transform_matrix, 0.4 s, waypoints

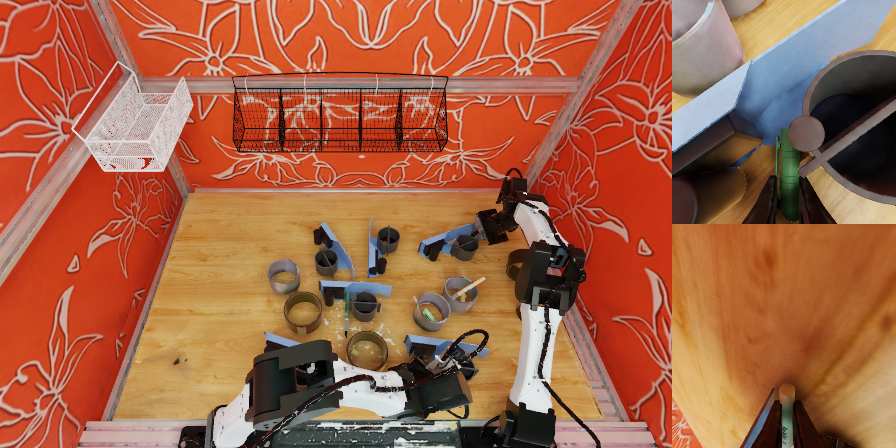R 556 -362 18, 32 27 -91, -88 -26 -39, 9. L 147 -158 15, 55 -40 -73, -70 -70 -14, 16. Camera -126 68 894, 64 0 -77, 0 -100 0
right matrix: 0.340 -0.883 0.324 0.556 -0.928 -0.260 0.267 -0.362 -0.152 -0.391 -0.908 0.018; gripper: 0.009
left matrix: 0.461 -0.697 0.549 0.147 -0.586 -0.704 -0.401 -0.158 0.666 -0.137 -0.733 0.015; gripper: 0.016

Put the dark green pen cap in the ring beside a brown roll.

right matrix: 0.340 -0.884 0.322 0.552 -0.928 -0.260 0.267 -0.362 -0.152 -0.389 -0.909 0.052; gripper: 0.000
left matrix: 0.465 -0.684 0.562 0.134 -0.579 -0.715 -0.391 -0.137 0.669 -0.143 -0.729 0.051; gripper: 0.000
